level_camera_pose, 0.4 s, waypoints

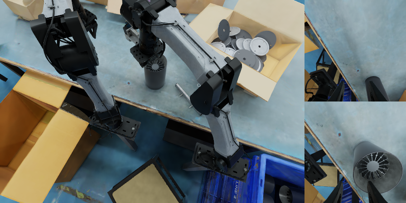R -27 512 383, -10 99 11, 77 0 64, 40. L -254 502 487, 3 100 1, 65 -3 76, 39. Camera 703, -1 92 39, 100 1 0
R493628346490599511577500564040 L437625372503600501565497576039

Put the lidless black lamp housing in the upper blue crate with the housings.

R493640345490599511577500564040 L437625372503600501565498576039
